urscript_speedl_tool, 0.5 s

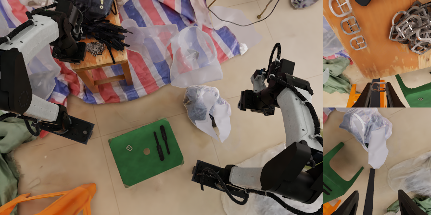R 387 777 167, 0 100 -1, 99 0 -14, 58. L -248 809 338, -1 100 -3, 100 1 -9, 22. Camera 1239, 9 98 20, 100 -9 0

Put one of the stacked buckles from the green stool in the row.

speedl(in_tool([0.000, 0.000, 0.000, 0.00, 0.00, 0.00]), a=5) # right
rq_move(96) # right
speedl(in_tool([0.022, -0.024, 0.015, 0.00, -0.01, -0.30]), a=5) # left
rq_move(255) # left
